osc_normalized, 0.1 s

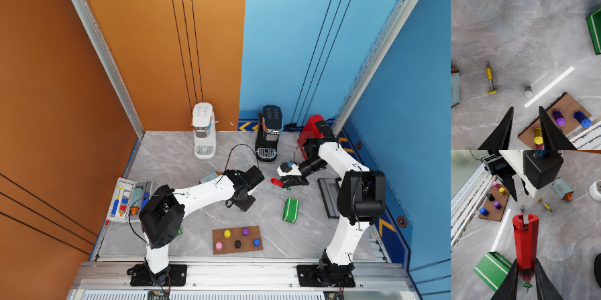R 316 -179 137, -18 69 -70, 97 26 0, 24. L 255 -7 89, 22 -15 -96, -69 -72 -5, 39. Camera -123 59 877, 64 1 -76, 1 -100 0

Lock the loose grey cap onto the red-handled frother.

[0.000, 0.000, 0.000, 0.000, 0.000, 0.000, 0.99, 0.001, 0.000, -0.017, -0.003, 0.004, 0.008, 0.15]
